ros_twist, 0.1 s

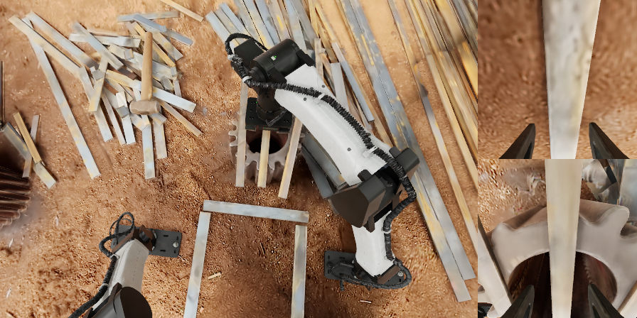R 315 -12 156, 1 2 -100, 0 -100 -2, 54. L -240 -1 18, 6 0 -100, -100 -1 -6, 53. Camera 49 -5 727, 29 9 -95, 12 -99 -6

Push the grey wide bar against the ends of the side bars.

right_twist: {linear: {x: 0.000, y: 0.000, z: 0.000}, angular: {x: 0.00, y: 0.00, z: 0.00}}
right_gripper: {position: 0.054}
left_twist: {linear: {x: 0.002, y: -0.005, z: 0.000}, angular: {x: 0.00, y: 0.00, z: 0.00}}
left_gripper: {position: 0.054}
